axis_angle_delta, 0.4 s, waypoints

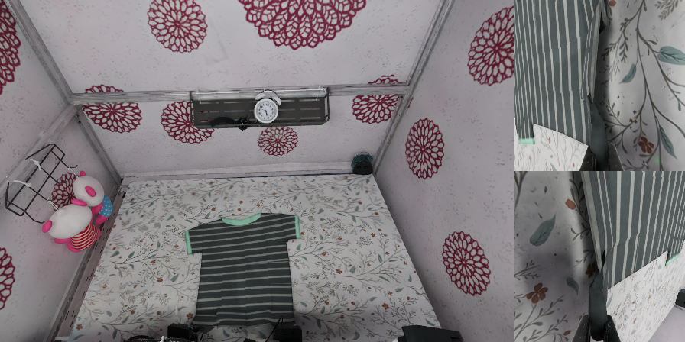R 121 -109 63, 67 1 -74, 74 -2 67, 11. L 123 123 66, 57 -40 -71, -78 1 -63, 11. Camera -61 -44 887, 69 -1 -72, -3 -100 -2

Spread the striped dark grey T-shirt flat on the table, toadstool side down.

right position: -0.2 -1.2 -0.5; rotation: -0.98 -0.18 0.00 2.6; gripper: 0.0
left position: -0.2 0.5 -0.8; rotation: -0.07 0.90 0.43 0.4; gripper: 0.0
